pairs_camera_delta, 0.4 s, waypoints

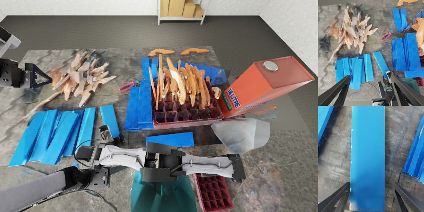R -263 202 621, -17 -7 98, 92 -38 13, 91. L -412 -89 341, -2 -6 100, 100 5 2, 91. Camera 690, 4 -43 -90

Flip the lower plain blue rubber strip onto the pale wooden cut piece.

R: position x=+1 y=-46 z=-69 rotation rx=+0.4 ry=-1.7 rz=+1.0 grip=+1 | L: grip=+1
